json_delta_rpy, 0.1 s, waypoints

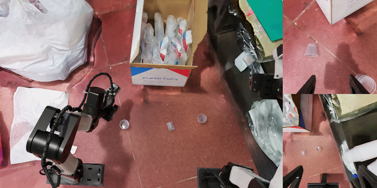R 277 -331 459, 45 -2 -89, -1 -100 2, 94. L 291 173 110, 48 -29 -83, -53 -85 -1, 55. Camera -2 34 1211, 29 1 -96, 4 -100 0

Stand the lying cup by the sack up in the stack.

{"right": {"position": {"x": -0.1, "y": 0.1, "z": 0.0}}, "left": {"position": {"x": 44.0, "y": 43.7, "z": -30.3}, "rotation": {"roll": -11.5, "pitch": -18.1, "yaw": 3.5}, "grip": 0.58}}
